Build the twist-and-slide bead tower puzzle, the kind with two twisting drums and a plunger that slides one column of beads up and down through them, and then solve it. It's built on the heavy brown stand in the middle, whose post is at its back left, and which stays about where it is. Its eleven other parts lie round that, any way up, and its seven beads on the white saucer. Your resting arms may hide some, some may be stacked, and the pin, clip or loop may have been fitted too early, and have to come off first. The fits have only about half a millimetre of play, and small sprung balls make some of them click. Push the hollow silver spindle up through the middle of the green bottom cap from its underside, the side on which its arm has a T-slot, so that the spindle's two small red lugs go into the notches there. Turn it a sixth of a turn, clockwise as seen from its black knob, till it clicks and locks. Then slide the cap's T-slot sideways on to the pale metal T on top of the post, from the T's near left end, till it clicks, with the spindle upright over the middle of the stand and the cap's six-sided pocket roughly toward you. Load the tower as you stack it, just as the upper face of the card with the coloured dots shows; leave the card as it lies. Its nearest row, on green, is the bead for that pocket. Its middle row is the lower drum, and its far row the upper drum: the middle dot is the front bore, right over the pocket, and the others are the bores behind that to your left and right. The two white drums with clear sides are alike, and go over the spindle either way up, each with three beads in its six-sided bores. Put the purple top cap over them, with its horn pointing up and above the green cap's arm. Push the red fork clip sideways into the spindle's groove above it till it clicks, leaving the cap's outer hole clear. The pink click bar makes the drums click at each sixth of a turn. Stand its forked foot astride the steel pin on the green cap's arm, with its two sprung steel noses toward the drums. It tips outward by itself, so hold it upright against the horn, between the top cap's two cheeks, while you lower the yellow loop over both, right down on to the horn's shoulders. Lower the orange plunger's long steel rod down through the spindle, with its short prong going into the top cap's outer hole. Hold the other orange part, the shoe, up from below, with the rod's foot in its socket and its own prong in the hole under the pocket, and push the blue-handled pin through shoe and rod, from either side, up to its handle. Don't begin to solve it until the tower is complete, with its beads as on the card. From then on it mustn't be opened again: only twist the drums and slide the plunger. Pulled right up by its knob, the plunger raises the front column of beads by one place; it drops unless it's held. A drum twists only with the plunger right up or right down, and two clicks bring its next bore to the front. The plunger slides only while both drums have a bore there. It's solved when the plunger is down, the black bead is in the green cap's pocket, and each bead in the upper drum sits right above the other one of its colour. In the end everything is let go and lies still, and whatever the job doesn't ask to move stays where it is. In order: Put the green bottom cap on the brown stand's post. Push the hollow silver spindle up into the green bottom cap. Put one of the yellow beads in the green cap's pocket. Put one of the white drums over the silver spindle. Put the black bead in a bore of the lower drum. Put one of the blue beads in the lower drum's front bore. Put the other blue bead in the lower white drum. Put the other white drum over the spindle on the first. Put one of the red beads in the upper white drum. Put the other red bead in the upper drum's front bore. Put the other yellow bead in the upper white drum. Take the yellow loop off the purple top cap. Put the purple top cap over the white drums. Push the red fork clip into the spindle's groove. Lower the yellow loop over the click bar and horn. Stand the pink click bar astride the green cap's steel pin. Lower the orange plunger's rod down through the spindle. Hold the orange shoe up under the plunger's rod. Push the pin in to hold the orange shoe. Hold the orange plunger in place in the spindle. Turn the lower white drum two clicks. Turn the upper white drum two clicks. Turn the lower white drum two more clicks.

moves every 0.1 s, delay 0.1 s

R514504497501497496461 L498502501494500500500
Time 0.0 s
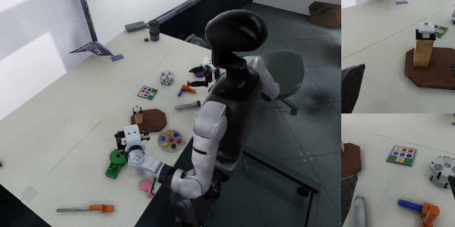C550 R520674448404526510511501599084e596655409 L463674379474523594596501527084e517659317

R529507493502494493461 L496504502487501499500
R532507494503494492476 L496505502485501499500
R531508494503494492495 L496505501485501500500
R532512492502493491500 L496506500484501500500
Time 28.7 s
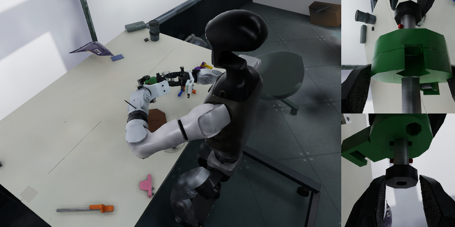C550 R492661429403492477504402518029e574664418 L483660420515547587529582451068e480630334

R495499494
R495499494
R494498493
R496499495
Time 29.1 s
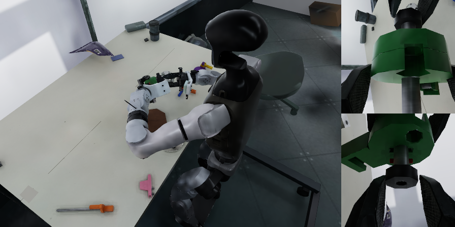C550 R490661427403492477504402518029e573664417 L483660420515547587529582451068e480630334

R498499497
R499500497
R499499498
R499499498
R499499498
hold
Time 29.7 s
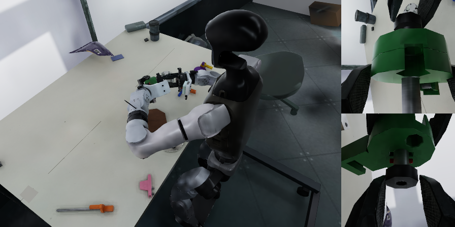C550 R490661426403492477504402518029e572665417 L483660420515547587529582451068e480630334

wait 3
R499500499
R498499498
R497499497
R497499497
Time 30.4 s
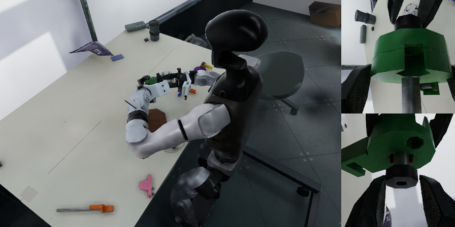C550 R489660426403492477504402518029e572665417 L483660420515547587529582451068e480630334

R497499497
R497499497
R496499496
R496499496
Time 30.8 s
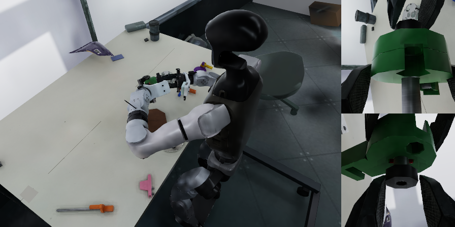C550 R488660425403492477504402518029e571665416 L483660420515547587529582451068e480630334

R496499496
R496499496
R495499495
R495499495
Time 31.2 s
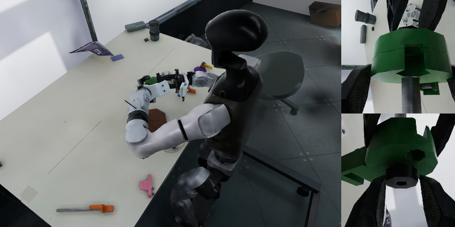C550 R487660424403492477504402518029e570665415 L483660420515547587529582451068e480630334

R497499496
R499500498
R499499498
hold
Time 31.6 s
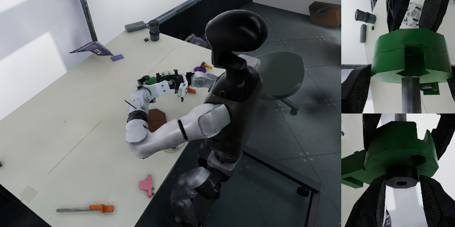C550 R485660423403492478504402517029e569666415 L483660420514547587529582451068e480630334

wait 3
R500499499496499497490 L501500500503501504490
R500499499492498493490 L500500500507501507490
R500499499489497491490 L501500500510502510490
R500499499489497490490 L501500500511503511490
R500499499489497491490 L501500500511503511490
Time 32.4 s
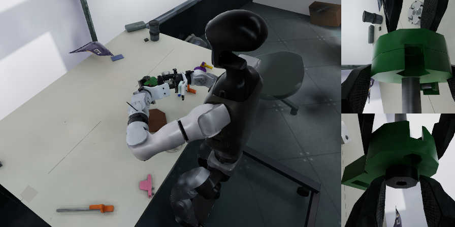C550 R485660423403498477496403526029e569666415 L483660420512541590522588457068e480631333

R500499499489497490490 L501500500511503511490
R500499499489497490490 L501501500510503510490
R500499500489497490490 L501500500511503510490
R501499500489497490490 L501500500511503510490
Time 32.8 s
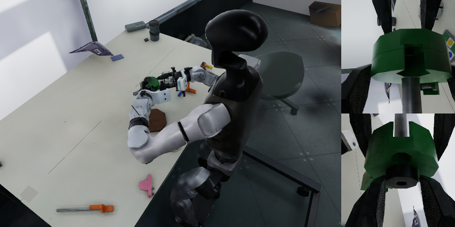C550 R485660423404507474484409538029e569665416 L482660420510531595509594468068e481633332

R501499499489497490490 L502500500511502511490
R501499499489497490490 L501500500511502511490
R500499499489497490490 L501500500511502510490
R500499499493497494490 L501500500507502507490
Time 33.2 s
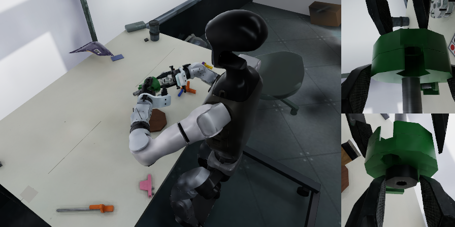C550 R485660423406515470472417549029e568665417 L482659420509520598496598481068e482636331

R501500499496498497490 L502501500503501503490
L502502500
L501502500
L501501500
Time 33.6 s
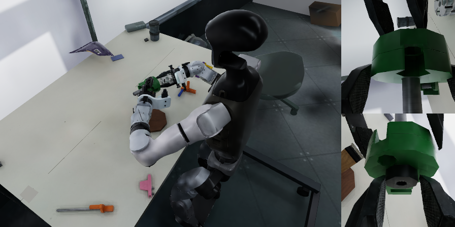C550 R485660423407517468468421552029e567665418 L482659420510516598492598485068e482636331

hold
hold
hold
hold
hold
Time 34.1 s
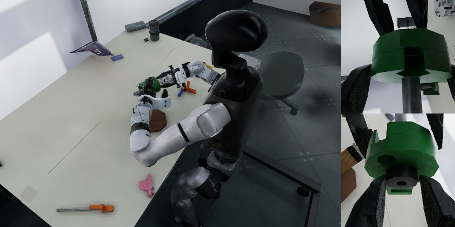C550 R485660423407517467467421552029e567665418 L482660420510516598492599485068e483636331

hold
R500499500502500502514
R500499500504501504512
R499501502504502503508
R500503502503502501500
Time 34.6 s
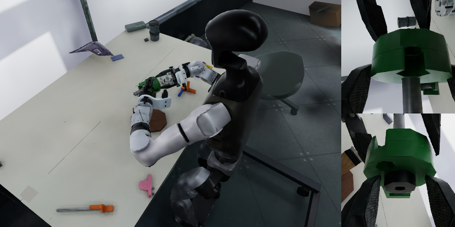C550 R485659422407514467470419551040e567665418 L482660420510515598491599486068e483637332

R507502504
R513501506
R511500507
R511500509 L498500500
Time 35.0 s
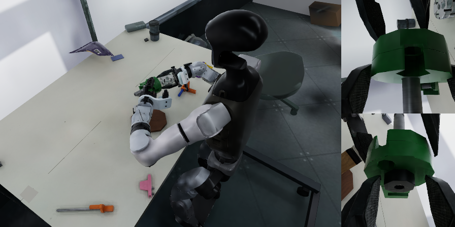C550 R487658422407514467471418550040e569665418 L483660420511516598492599485068e483637332

R511501508 L498500500
R512501508
R510501508
R510502508
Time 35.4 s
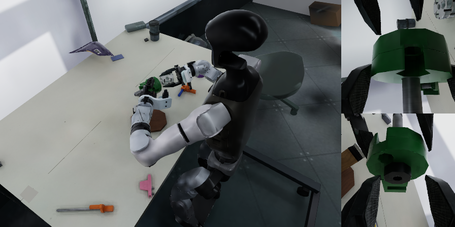C550 R491658423407513467471418550040e572664418 L483660420511516598492599485068e483637332

R510502508
R510502507
R508502507
R505503506
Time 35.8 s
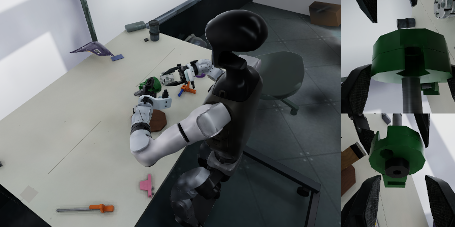C550 R493657424407513467471418550040e574664418 L483660420511516598492599485068e483637332

R503503505
R502504505
R502504505
R502505505501502498500
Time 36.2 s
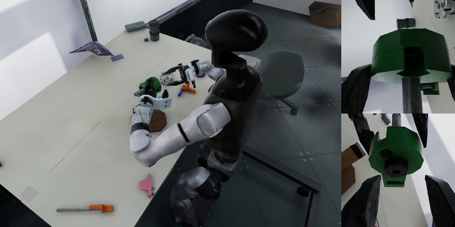C550 R494657424407513467471418550040e574664418 L483660420511516598492599485068e483637332

R501504504
R500503503
R500502502
R500502502
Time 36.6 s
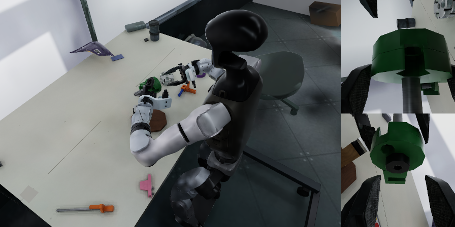C550 R494658425406514468471418549040e575663418 L483660420511516598492599485068e483637332

hold
hold
hold
hold
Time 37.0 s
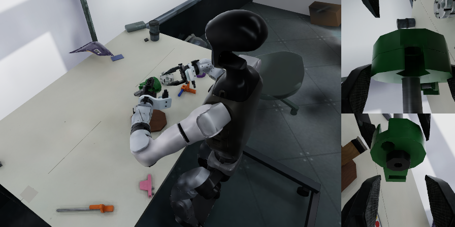C550 R494658426406515469471418549040e575663418 L483660420511516598492599485068e483636331

R506503502492501500530 L502497496493499503490
R512506505485502501530 L504495492486497507490
R514506506479502502517 L506492489481496508490
R513503507478503503500 L508490490480496508490
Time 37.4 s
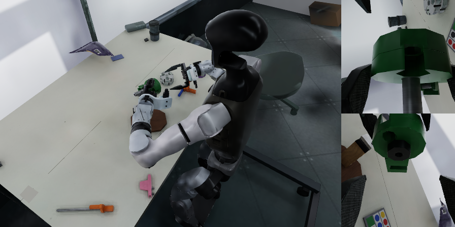C550 R497660427406512469471424558069e577663417 L483660418507527596487596474068e482634329

R512503506478503503500 L507493489480496509490
R512503506478503503500 L507495488480495509490
R511503505478502503500 L505498487479494509490
R511503505478503503500 L503499486479494509490
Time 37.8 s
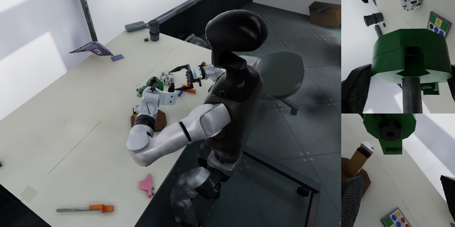C550 R501662429404502471476441577070e580663414 L485657414498550587479585451068e481628328

R511504505478503503500 L502501485479494510490
R511504505478503503500 L502503485479493510490
R512504506478503503500 L502505485480493510490
R512505506478503503500 L500507484480493511490
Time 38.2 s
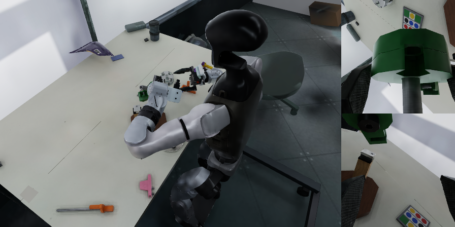C550 R505664431403493476481462590070e582663411 L487657409486569571474567430068e479624332

R513506506478503503500 L498509483480493512490
R513507506478503502500 L498510484480493512490
R514508506478502502500 L496512483480492513490
R515508507478502502500 L496514483480492513490
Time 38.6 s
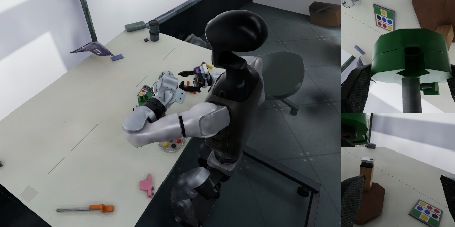C550 R510666433403485484486485598070e583663408 L488659404472581552471545415068e478623340

R510505504485502502500 L495518483480492514490
R505502502492501501500 L493521483481493515490e502487534
L489526485482494517490e504482536
L488530485483495516490
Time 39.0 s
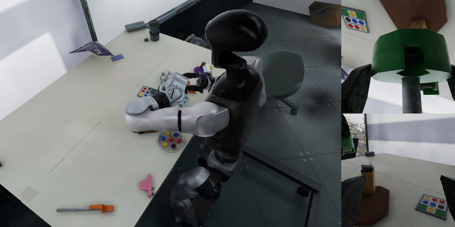C550 R513668435402481489489500599070e584663407 L487664400456584532471521407068e478622351

L490527486487496511490
L487520492493498510490
L487516499496501508490e504497512
L490515502498503507490e505496512
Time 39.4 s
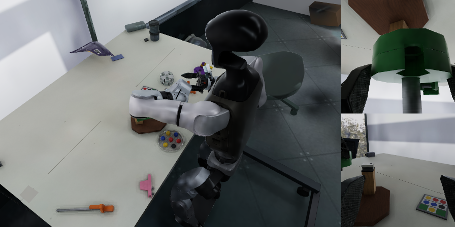C550 R513668435403481489489501599070e584663407 L485673397446581521471505405068e480619360

L490513499497503506490
L491511498497501505490
L492509499498502505490
L493509500498502504490e504496510
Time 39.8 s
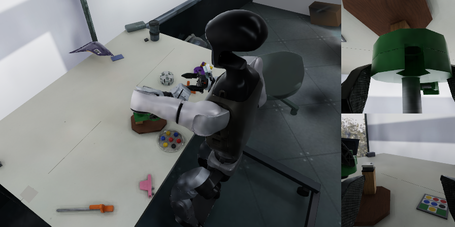C550 R513668435403481489489501599070e584663407 L483677398443579522467502406068e481619363

L493508500498502504490e505495511
L493508498497501505490
L492506496498500504490
L494502498499500503490
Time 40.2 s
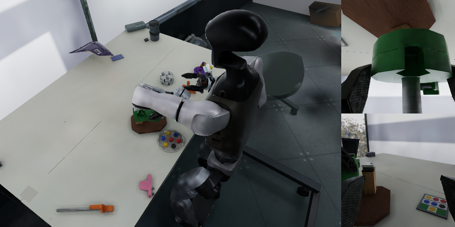C550 R513668435403481489489501599070e584663407 L483680398442578523463500407068e482618366

L494500498
L495500498
L495500497
L496500497
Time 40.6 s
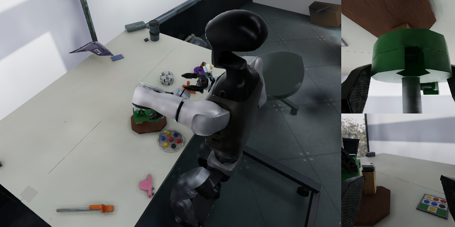C550 R513668435403481489489501599070e584663407 L482680399441578524463500407068e483619366

L496500498
L497500499
hold
hold
